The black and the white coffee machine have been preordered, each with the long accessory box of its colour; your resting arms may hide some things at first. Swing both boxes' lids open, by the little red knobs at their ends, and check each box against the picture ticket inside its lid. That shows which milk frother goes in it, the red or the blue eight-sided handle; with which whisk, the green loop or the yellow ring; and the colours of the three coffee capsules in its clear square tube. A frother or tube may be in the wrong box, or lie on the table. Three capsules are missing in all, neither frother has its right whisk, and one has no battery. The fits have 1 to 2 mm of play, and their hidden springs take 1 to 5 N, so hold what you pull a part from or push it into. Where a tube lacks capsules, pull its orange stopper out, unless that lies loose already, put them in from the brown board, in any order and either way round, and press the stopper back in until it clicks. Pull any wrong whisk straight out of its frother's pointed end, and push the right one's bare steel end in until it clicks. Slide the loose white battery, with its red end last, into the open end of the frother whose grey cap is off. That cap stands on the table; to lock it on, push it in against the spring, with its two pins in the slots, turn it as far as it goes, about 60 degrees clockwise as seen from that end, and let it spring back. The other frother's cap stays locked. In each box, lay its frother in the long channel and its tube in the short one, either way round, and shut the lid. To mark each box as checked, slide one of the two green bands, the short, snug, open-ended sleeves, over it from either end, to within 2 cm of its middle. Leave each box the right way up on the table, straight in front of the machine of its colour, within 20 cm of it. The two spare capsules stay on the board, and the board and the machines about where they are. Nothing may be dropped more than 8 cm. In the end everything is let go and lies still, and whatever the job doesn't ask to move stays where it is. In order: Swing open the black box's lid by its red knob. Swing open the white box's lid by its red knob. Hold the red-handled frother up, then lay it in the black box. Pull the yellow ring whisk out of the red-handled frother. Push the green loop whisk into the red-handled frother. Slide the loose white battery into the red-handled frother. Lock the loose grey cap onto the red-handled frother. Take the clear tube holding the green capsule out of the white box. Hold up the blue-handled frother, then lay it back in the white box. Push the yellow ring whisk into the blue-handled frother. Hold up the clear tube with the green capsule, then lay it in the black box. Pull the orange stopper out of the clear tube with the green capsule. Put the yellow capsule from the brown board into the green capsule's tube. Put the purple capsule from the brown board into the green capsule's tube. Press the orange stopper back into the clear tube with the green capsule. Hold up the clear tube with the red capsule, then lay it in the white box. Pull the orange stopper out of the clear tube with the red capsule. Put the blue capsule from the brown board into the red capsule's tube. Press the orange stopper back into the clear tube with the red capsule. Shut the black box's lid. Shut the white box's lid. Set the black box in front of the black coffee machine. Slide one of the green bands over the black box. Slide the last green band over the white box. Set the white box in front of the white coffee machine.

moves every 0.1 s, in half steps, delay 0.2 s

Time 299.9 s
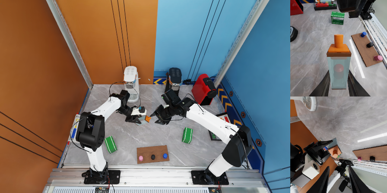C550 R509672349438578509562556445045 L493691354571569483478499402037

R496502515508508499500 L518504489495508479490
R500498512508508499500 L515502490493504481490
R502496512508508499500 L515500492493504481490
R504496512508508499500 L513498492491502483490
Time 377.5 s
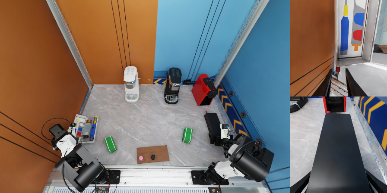C550 R623718345502563578600499497094 L377709325457587523590543508031

L489508508
L491504508
L493504505
L495506505
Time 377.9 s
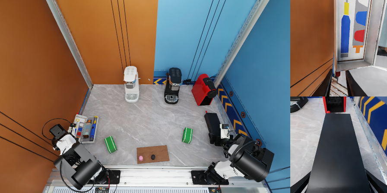C550 R623718345502563578600499497094 L376709325456587523590543509031

L495506505
L497506505
L499502504
hold
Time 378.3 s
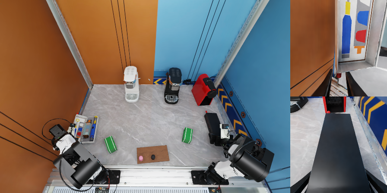C550 R623718345502563578600499497094 L376710325456587523590543508031

hold
hold
hold
L500500500500500500468
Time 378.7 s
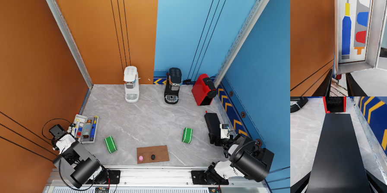C550 R623718345502563578600499497094 L375710326456587524590543508031

L500500500498500500468
L500500500498500500487
L500500500498500500489
L500500500498500500489
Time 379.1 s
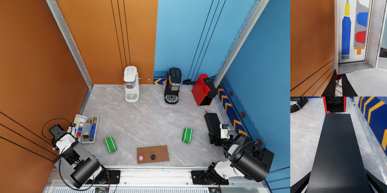C550 R623718345502563578600499497094 L375710326456587524590543508012

L500500500498500500489
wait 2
L510484498501500492490
L522468498500500486490
L535456501500500478490
L547450503501500471490
L557450501503500467490
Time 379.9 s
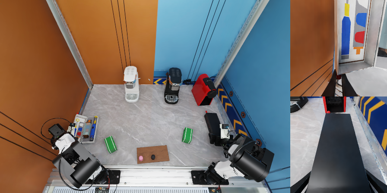C550 R623718345502563578600499497094 L377707326462590523593537508012

L565454500504500465490
L567460501504500465490
L565468500505500469490
L559472501504500473490
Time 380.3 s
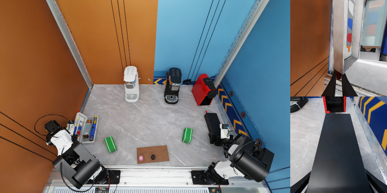C550 R623718345502563578600499497094 L384702326477594524597522508012

L545478501503500481490
L539480504503502483490
L535482504504502485490
L535482504504502487490
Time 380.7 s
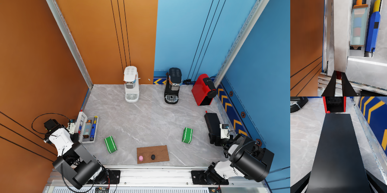C550 R623718345502563578600499497094 L389700327484596525599514509012

L535484504504502487490
L537484504504502487490
L537482504506502487490
L533482505504502489490
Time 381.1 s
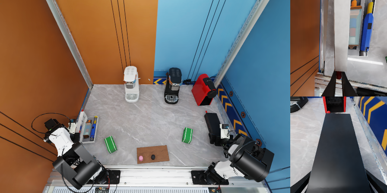C550 R623718345502563578600499497094 L391700327488596524599510510012

L527484504505502491490
L523484504505502493490
L519484505505504495490
L519484505505504495490
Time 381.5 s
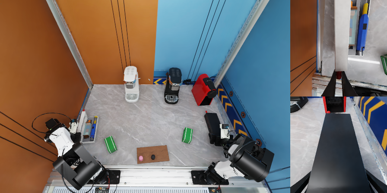C550 R623718345502563578600499497094 L393700327490596525599507510012

L519484503505504495490
L515484504505502495490
L507486505
L501488508
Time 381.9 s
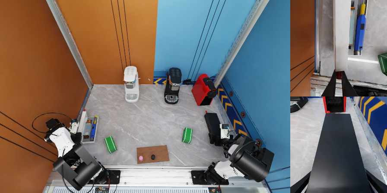C550 R623718345502563578600499497094 L395699326493597525599505510012

L495492509
L493494507
L493496507
L495496505
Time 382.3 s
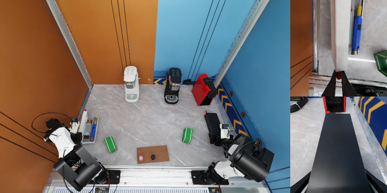C550 R623718345502563578600499497094 L397698326495597525600503509012

L495496505
L495496505
L495496505
L495498505
L495498505
L495498505
L495498505
L495498505
L495498505
L494498503
L494498503
L496498503
L496498503
L515506504
L531514505502500498490
L547526505
L556542497498498498490
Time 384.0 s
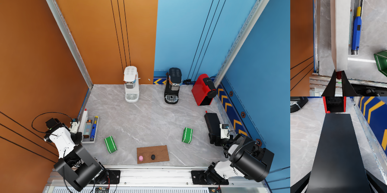C550 R623718345502563578600499497094 L398697328493596528600505507012

L557556491494496499490
L555562487490494500490
L542566483488492502490
L531566481488492504490
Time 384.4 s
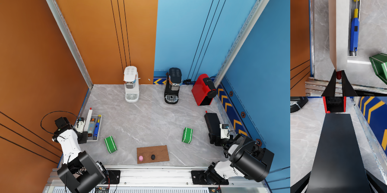C550 R623718345502563578600499497094 L405701330492595531600507505012

L519568481487492506490
L505560479487490506490
L496556476485488506490
L492552475485488508490
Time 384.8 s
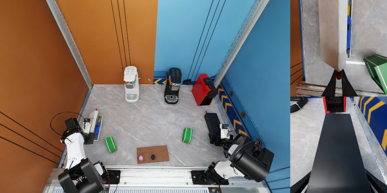C550 R623718345502563578600499497094 L412705331493594533600506503012

L492552473483488509490
L489554471484488511490
L487552470484486511490
L487552470484486513490
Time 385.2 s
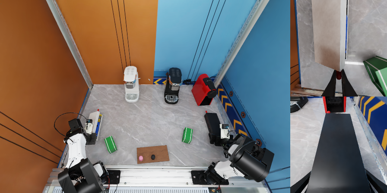C550 R623718345502563578600499497094 L413708332492594533600507503012

L485546470484486511490
L483540468484486511490
L480534467483488509490
L482534466483488509490
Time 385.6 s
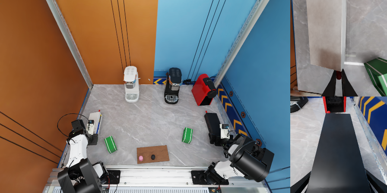C550 R623718345502563578600499497094 L414710332491594534600508504012

L484534466483488509490
L484534466483488509490
L485530468483490507490
L487524468483490507490
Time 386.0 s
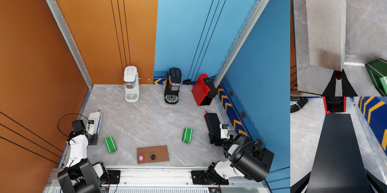C550 R623718345502563578600499497094 L413712332490594534600509504012

L487516470483490507490
L491512469485492506490
L496510474486494504490
L502508477490498500490
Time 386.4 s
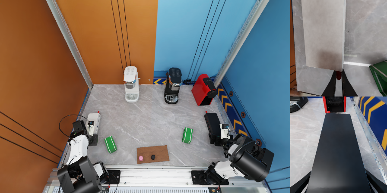C550 R623718345502563578600500497094 L411714331486594530599513507012

L506506485493500497490
L508504489495500497490
L509504491495502495490
L509504491495502495490
